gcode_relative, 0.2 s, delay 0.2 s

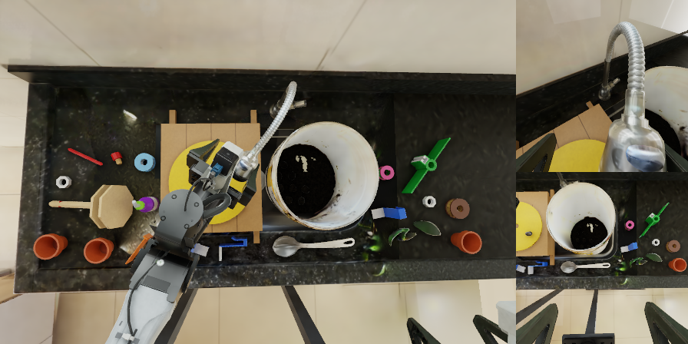R 281 -281 371, 47 -1 -88, 0 -100 2, 92. L 532 2 200, 77 -49 -40, -53 -85 0, 92. Camera 459 -10 692, 8 -7 -99, -1 -100 6

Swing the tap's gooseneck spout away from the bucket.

T2 G91 G1 X18.7 Y17.6 Z0.5 A-0.1 B0.4 C-2.6 S92.2
